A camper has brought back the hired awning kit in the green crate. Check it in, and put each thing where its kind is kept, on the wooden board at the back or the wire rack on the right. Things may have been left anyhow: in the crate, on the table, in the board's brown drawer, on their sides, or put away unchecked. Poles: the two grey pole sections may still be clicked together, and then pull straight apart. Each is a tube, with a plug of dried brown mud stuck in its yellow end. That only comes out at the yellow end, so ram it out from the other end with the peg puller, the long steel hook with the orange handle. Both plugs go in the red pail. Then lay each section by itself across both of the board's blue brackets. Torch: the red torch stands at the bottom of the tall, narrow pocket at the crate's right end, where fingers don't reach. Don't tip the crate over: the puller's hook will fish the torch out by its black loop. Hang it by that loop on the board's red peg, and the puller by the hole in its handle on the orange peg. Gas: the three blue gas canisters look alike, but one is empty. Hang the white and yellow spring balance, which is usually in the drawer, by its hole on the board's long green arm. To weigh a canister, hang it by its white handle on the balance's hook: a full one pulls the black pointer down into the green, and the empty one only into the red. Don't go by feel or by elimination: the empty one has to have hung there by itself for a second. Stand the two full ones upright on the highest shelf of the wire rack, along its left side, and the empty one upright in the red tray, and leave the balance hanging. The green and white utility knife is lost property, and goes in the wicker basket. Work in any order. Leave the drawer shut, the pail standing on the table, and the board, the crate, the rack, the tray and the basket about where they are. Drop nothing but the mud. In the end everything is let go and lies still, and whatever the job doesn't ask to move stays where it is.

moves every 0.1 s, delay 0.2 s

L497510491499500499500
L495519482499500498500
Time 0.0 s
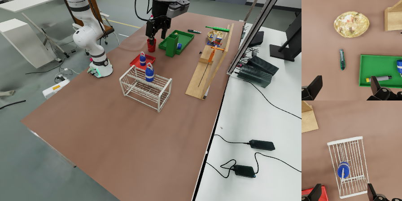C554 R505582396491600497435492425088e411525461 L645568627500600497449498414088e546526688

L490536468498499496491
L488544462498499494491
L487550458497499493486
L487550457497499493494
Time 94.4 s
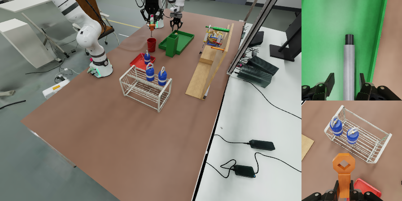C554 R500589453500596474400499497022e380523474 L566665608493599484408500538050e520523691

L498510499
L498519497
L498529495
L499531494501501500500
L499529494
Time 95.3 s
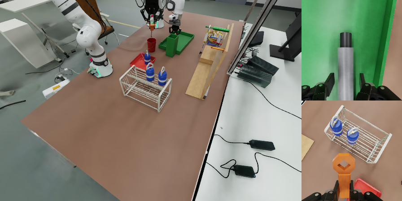C554 R500589453500596474400499497022e380523474 L564683606492599486408499540050e538527678

L500502499
hold
hold
hold
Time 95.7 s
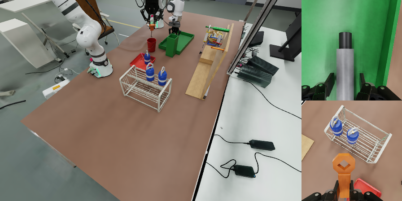C554 R500589453500596474400499497022e380523474 L564685606492599486408499539050e541528676

hold
L500500500500500500460
L500500500500500500460
L500500500500500500460
L500500500500500501462
L500501500500500501470
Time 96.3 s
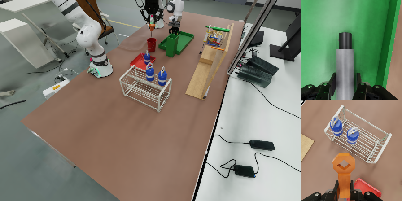C554 R500589453500596474400499497022e380523474 L564685605493599486408499539031e541528676

L500501500500500501470
L500489500500500500470
L499477499
L488468486499499499490
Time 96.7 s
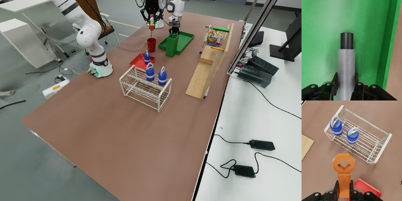C554 R500589453500597474400499497022e380523474 L564684606492599486408498539031e539527677

L476470475497497498490
L463482460496495498490
L459488454495494497490
L459488450494494497490
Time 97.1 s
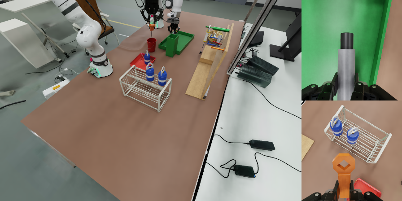C554 R500589453500597474400499497022e380523474 L557674598495598483407501537031e530525681

L459486451493494497490
L462481454492494498490
L461479453491493498490
L464474454489493499490
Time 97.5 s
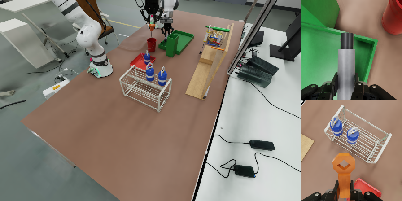C554 R500589453500597474400499497022e380523474 L537667575500596471404509527031e530526677

L464470453488492499490
L464467455487493499490
L466467457487492499490
L466465455486492501490
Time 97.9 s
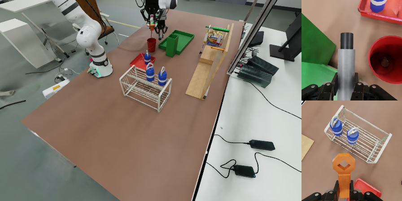C554 R500589453500597474400499497022e380523474 L523656559504590458402512517031e529527674

L465464454485492502490
L467467456484492505490
L471473460484492507490
L482491467489496506490
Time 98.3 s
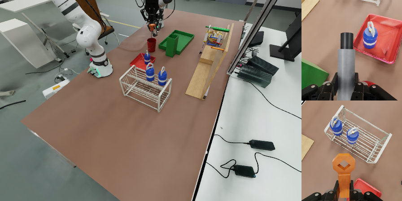C554 R500589453500597474400499497022e380523474 L505640539507579439400510502031e528529669

L490504471493498503490
L498513481497498501490
L501511486
L500502493
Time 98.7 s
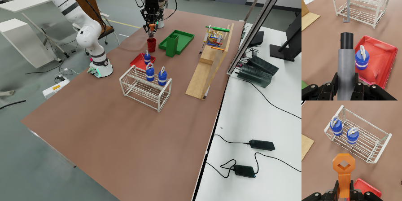C554 R500589453500597474400499497022e380523474 L500641529505572431400503497031e528532662

L501498496
L502496498
L501497499
L501497499
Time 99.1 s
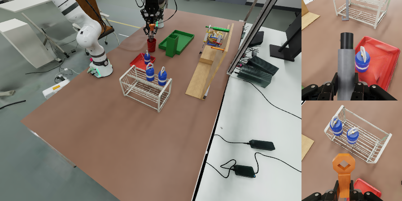C554 R500589453500597474400499497022e380523474 L500643527505572431400504496031e528534658

L501497499
L501497499
hold
hold
hold
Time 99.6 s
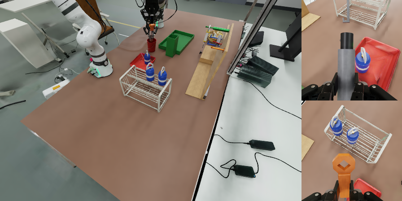C554 R500589453500597474400499497022e380523475 L500642527505571430400504496031e528534658

R499499503
R498498505
R498498506
R498498506
R498498506
R498498506
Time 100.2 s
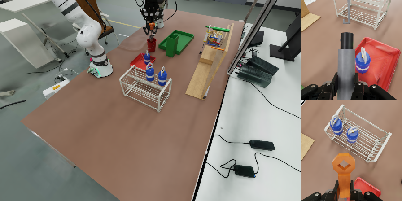C554 R499588454500597474400499497022e379523475 L500642527505571430400504496031e528534658

R499499506
R499501506
R499502505
R499503505
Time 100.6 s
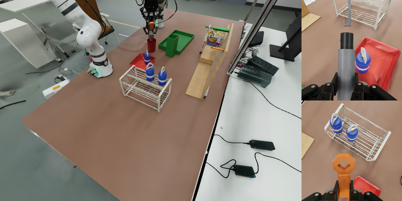C554 R499588457500597474400499497022e379523475 L500642527505571430400504496031e528534658

R500503506
R500503506
R500504505
R500504505
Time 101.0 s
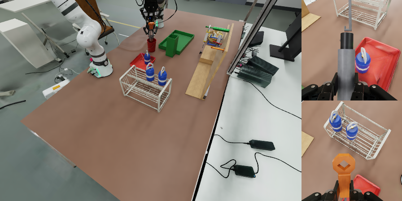C554 R499589459500597474400499497022e379523475 L500642527505571430400504496031e528534658

R500503505
R500503506
R500504506
R500504505
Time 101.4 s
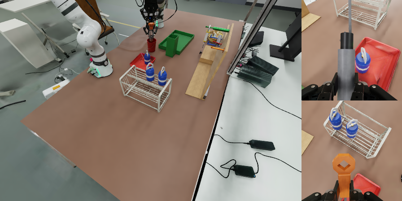C554 R499590460500597474400499497022e379523475 L500642527505571430400504496031e528534658

R500501502
R500499500
R500499500
hold
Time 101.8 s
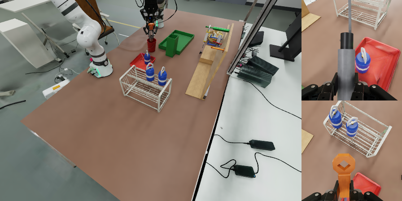C554 R499591462500596474400499497022e379523475 L500642527505571430400504496031e528534658

hold
R500507509501500500490
R500515517
R501526527502500500490
R501531531502500501490
R501532533503499501490
R501531533
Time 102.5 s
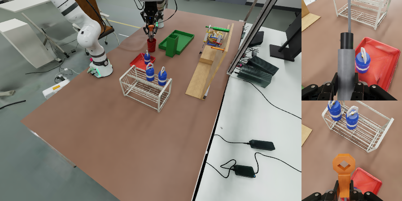C554 R498600472499597477400498497022e379523476 L500642527505571430400504496031e528534658

R500529531502500500490
R500528530502500501490
R501522525
R501517521501499501490
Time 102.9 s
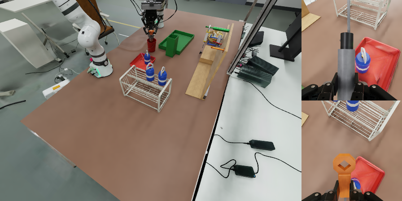C554 R499611484499598479400498496022e382523476 L500642527505571430400504496031e528534658

R500513520
R500514520500498501490
R500513518
R500511515
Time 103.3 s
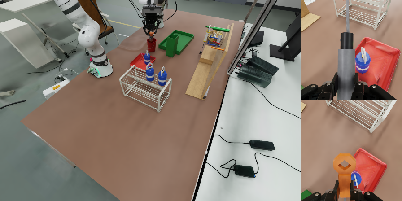C554 R499618493498598480400497495023e386522477 L500642527505572430400504496031e528534658

R500505508
R500501503
R500496495
R499492489
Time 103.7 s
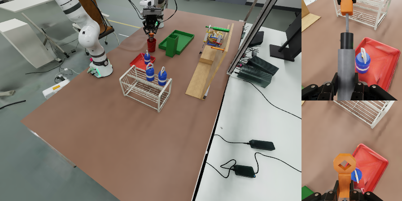C554 R499621497498598480400497494023e388522477 L500642526505571430400504496031e528534658

R499489484
R499489484
R498486479
R498481471500500500490
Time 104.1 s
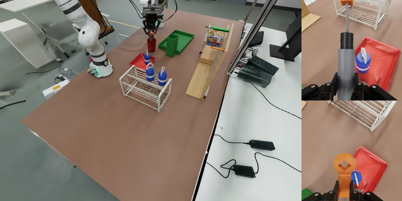C554 R499617493498598481400497495023e386522477 L500642527506571430400504496031e528534658

R497475463
R498473460500501499490
R498473459
R499473459500501499490
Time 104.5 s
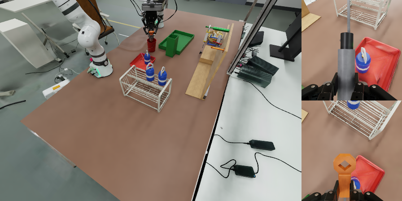C554 R499607478499598481400498496023e381523476 L500642527506572430400504496031e528534658

R498473461
R498474461499501499490
R498477466
R499480470500501500490
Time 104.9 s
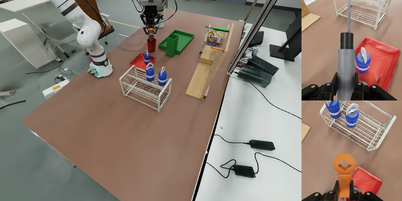C554 R498597463500598481400499498023e378523475 L500642527506572430400504496031e528534658

R499486479
R500490484
R501497494
R501499498
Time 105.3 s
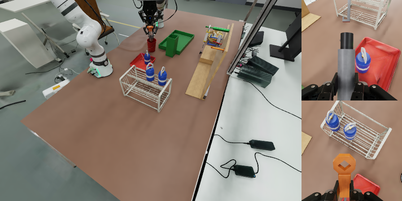C554 R497589451500598481400500499022e377523474 L500642527506572430400504496031e528534658

hold
hold
R510496506498492499490 L500489506
R519492513496484497490 L501478511
R528489521495477495490 L519470514503499500490
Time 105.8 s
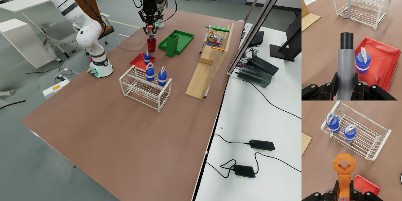C554 R498588451501598480400500494022e377523474 L500641527505571430400503496031e528533661

R530489522496474496490 L536473512506497501490
R532488524497473495490 L550484505508497502490
R520493514498485497490 L535493502506498502490
R519494516498485496490 L536495499507497502490
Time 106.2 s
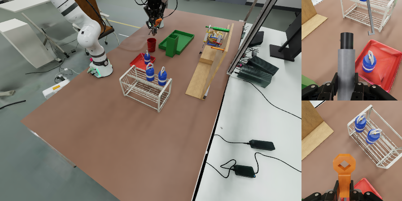C554 R511583461516596478410505457022e378523473 L513630530507575434400503493031e528529669

R512496510499489498490 L524495499505498501490
R520494521500485495490 L543491498506497501490
R525492526500477495490 L553492498508496502490
R533490539501473491490 L568490496510497501490
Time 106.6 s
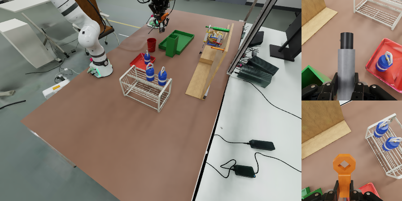C554 R517581467525595480420508440022e380523472 L526628529508580440401501488031e531528671

R530493539502474492490 L566490494509498499490
R530494542505474491490 L560496494509500496490
R528495544507474491490 L563498494509502494490
R528495546507474490490 L567501494508504490490
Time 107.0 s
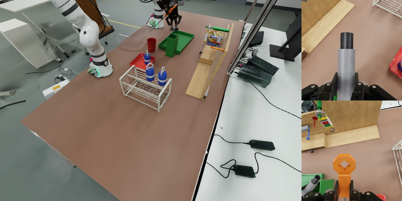C554 R530577485542591496452519414022e383523470 L555624527512587452401506485031e537530669

R526496547507475490490 L567503493507506488490
R524494544506475488490 L564506493506508485490
R522492539505475487490 L565507494506511483490
R517492534503477485490 L566511494505513480490
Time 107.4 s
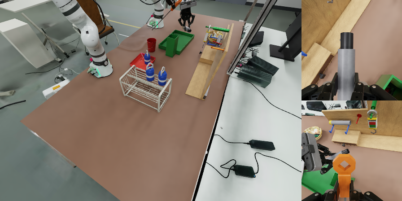C554 R541574504552582522491531405022e388522468 L584625525524588459403525495031e546535663

R514492532501477483490 L565512493504514478490
R511492528500479481490 L563513493504514478490
R509491525500479481490 L561512493504514479490
R508490522499480481490 L552509494503511482490
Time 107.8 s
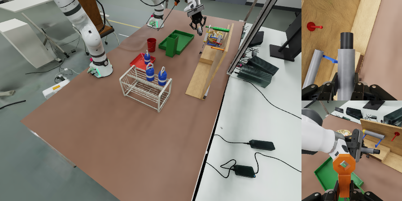C554 R546571516559570540527530408022e392522467 L608629523541582459414550514031e552540658

R507490521499480480490 L543508495503509485490
R507491520499481479490 L527504496502507489490
R507491521500480479490 L520502496501505493490
R507500516500485484490 L509501499500502497490
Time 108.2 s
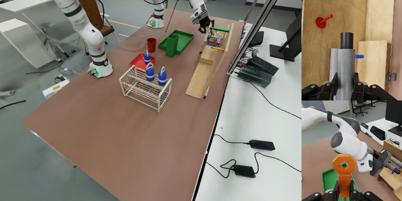C554 R549566527562552559563512423022e396523464 L630633520554571455434569530031e558547652

R506509511500489488490e511500508 L503501500
R503517505499495494490e507500509
R502516503
R500508500 L501500502
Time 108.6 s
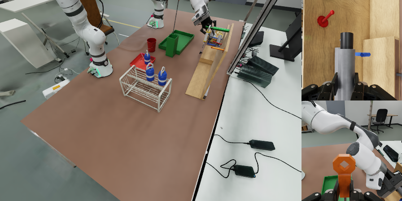C554 R551569532559542569576500435022e399523464 L632634520554570453436570531031e559548651

hold
hold
hold
hold
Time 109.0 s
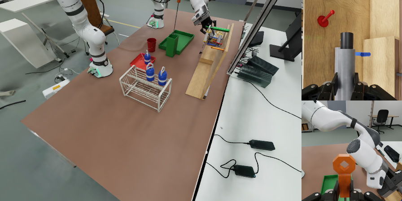C554 R551571532560542568576499435022e400523465 L632634520555570454436571531031e559549651

hold
L505507498
L509514496
L512519493
L511519492500500501490
L507513495
L503511497
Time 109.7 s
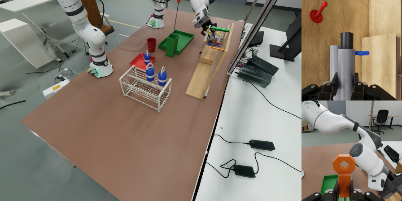C554 R551571532560542568576499435022e400523465 L636640519554570454436570531031e561552649

L501505499
L501502499
hold
hold
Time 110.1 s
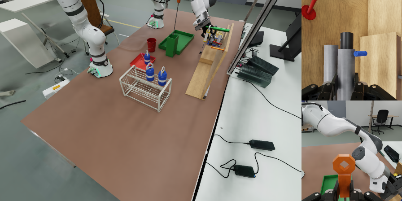C554 R551571532560542568576499435022e400523465 L637643518554571455436570532031e562555647

hold
L500500499500500500514
L500499499500500500514
L500499499500500500514
L499500500500500500508
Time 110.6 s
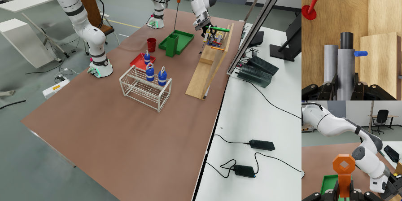C554 R551571532560542568576499435022e400523465 L637643518554571454436570531036e562555647

L493491506
L486481511
L476469520499499500500
L470468525499498501500
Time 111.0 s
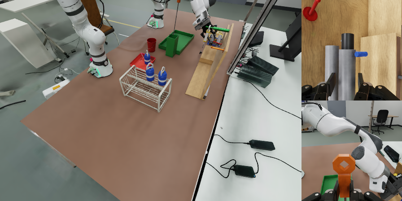C554 R551571532560542568576499435022e400523465 L634639519554570454436570531045e560551650

L458478531495494504500
L449487534491490507500
L442495536488489508509
L442494536488489509509
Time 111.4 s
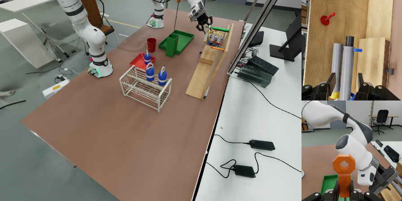C554 R551571532560542568576499435022e400523465 L618629531554570453430568520045e550538661

L443493535488488509512
L443494535488488509500
L441495531487487508500
L440497529486486509500
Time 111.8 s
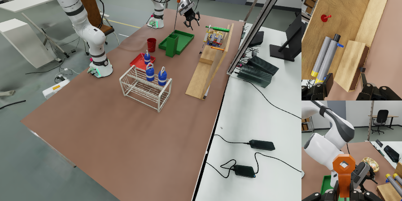C554 R551571532560542568576499435023e400523465 L597627543553569450420560498056e539529672

L438498524485486510500
L437499521485486510500
L437501516484484510500
L436502512484483511500
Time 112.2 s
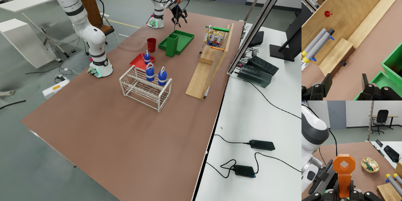C554 R551571532560542568576499435023e400523465 L567625554553565446415541466058e527524686

L438504507484484511500
L442505505485485511500
L452504502487487509500
L459504501489489507500
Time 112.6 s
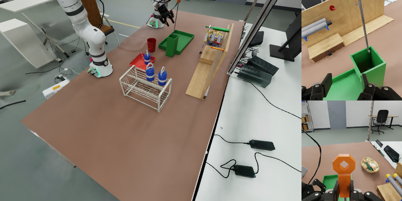C554 R551571532560542568576499435023e400523465 L541627558555561443422515440058e521523691

L474503500493492505500
L481504500495495503500
L493501500498497502500
L498501500
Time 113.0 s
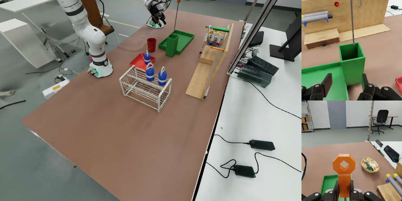C554 R551571532560542568576499435023e400523465 L528628558557559443429500430058e519523690

hold
hold
hold
hold
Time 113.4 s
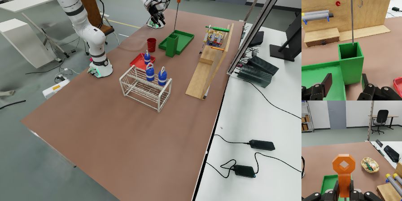C554 R551571532560542568576499435023e401523466 L527628558557559443430500429058e518523690

R506508502
R511517503
R512529503
R508532503
R503535501
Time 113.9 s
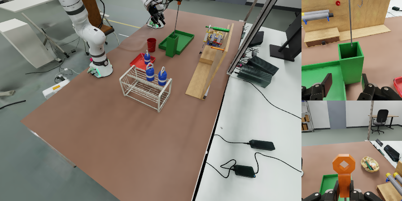C554 R554578532560542568576499434023e403523468 L527628558557559443430500429058e518523690

R502538500
R502533500
R502525501
R501516501
